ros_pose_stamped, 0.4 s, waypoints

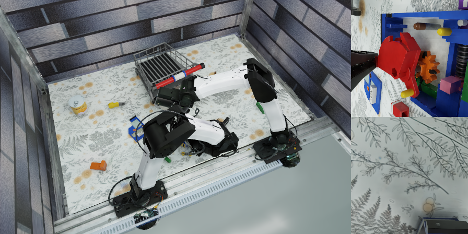R 241 76 56, 23 15 -96, 52 -85 -1, 7. L 146 59 66, 77 25 -59, -50 -33 -80, 16. Camera -344 303 955, 55 -22 -81, -38 -92 0
right_pose: {position: {x: 0.2410, y: 0.0764, z: 0.0564}, orientation: {x: -0.954, y: -0.267, z: -0.131, w: 0.042}}
right_gripper: {position: 0.0073}
left_pose: {position: {x: 0.1462, y: 0.0588, z: 0.0661}, orientation: {x: -0.761, y: 0.464, z: -0.296, w: 0.343}}
left_gripper: {position: 0.0164}

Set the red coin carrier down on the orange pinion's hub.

right_pose: {position: {x: 0.2426, y: 0.0757, z: 0.0370}, orientation: {x: -0.956, y: -0.266, z: -0.123, w: 0.032}}
right_gripper: {position: 0.0011}
left_pose: {position: {x: 0.1464, y: 0.0588, z: 0.0663}, orientation: {x: -0.761, y: 0.464, z: -0.297, w: 0.343}}
left_gripper: {position: 0.0168}
